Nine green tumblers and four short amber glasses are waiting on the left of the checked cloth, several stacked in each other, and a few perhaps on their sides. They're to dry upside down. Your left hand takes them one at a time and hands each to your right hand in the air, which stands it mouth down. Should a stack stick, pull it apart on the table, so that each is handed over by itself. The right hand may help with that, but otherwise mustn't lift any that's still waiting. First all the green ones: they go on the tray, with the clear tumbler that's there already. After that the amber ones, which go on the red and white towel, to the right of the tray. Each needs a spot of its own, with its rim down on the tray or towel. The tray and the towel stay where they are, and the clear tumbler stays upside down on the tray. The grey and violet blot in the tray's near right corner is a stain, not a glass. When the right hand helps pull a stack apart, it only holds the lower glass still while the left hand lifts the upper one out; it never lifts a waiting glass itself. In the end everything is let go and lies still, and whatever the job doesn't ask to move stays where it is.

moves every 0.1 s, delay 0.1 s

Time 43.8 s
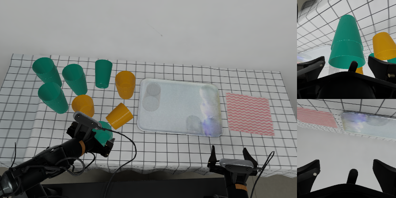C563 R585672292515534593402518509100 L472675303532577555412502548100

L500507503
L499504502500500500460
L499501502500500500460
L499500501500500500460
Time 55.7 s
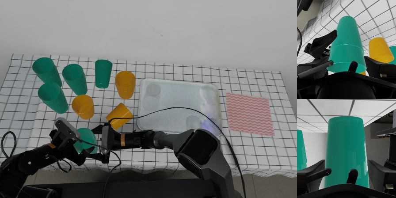C563 R455689296403522495505501400077 L458676297544576548424502566080

R509530497498501491490 L502473500
R509531497498500491490 L502471500501501500490
R509531496499500490490 L502471499
R509531496499500490490 L502472499
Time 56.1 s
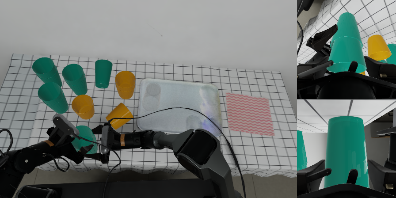C563 R455689296403522495505500400077 L458670297543577548424502565080

R509531497499500491490 L503474498
R509530496499500491490 L502476498
R509530496499500491490 L502478498
R508524497499500492490 L502482499
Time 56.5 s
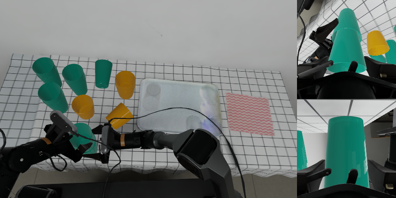C563 R455689296403522495505500400077 L458664297543577547425502566080

R506518497500500494490 L502485499
R505514498500500495490 L502487499
R505515498500500495490 L502488499
R505512498501500496490 L502490498
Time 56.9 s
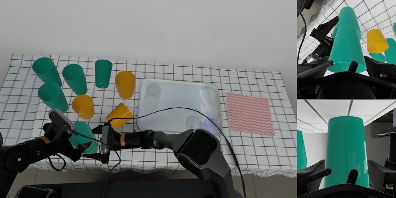C563 R455689296403522495505500400077 L458663297543577547424502565080

R504509498501500497490 L502491498
R503506498 L502491499
R503504499501499498490 L502491499
R502501499502499499490 L502491499
R502499499 L502491499
R502499499502499499523 L502491499
R502500499502499499523 L502491499
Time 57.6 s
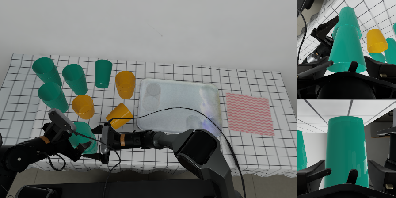C563 R455689296403522495505500400081 L458662297543577547424502566080

R502500499502499499519 L501493499
R502498498 L500496499
R501498498 L500498499
R501498498
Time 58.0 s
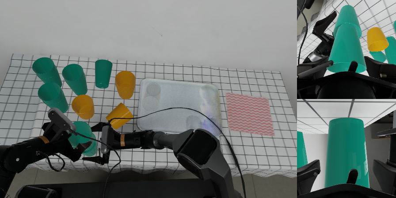C563 R455690296403523496504500400099 L459661297544577547425502566080

R502498498
R501497498
R501497498
R501497498
R501497498
R501497498
R501497498
R501497499
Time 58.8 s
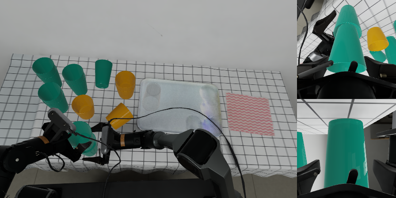C563 R455690296403524495505500400099 L459660297544576547425502566080

R501497500
R501498500
R501498500
R501498500
R501498500
R501498500
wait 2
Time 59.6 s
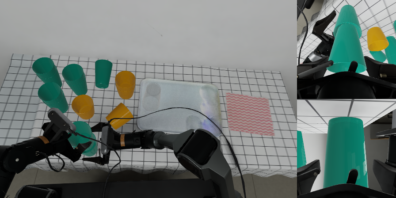C563 R455689296403523495506501400099 L459660297544576547425502566080

hold
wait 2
R514499501 L500492500
R526498502 L500484500
R536495503498502501500 L500481500499500499490
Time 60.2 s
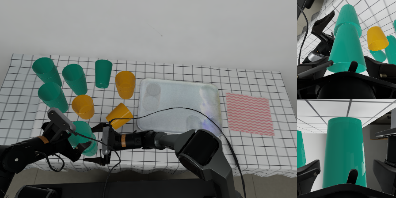C563 R459689295403525495506501400099 L459658297544576548425501567080

R541492505496504501500 L500481500498499498490
R530492503496503502500 L500488499498499498490
R523487502491507503500 L504490500496496494490
R520481501486511503500 L507491503493493490490
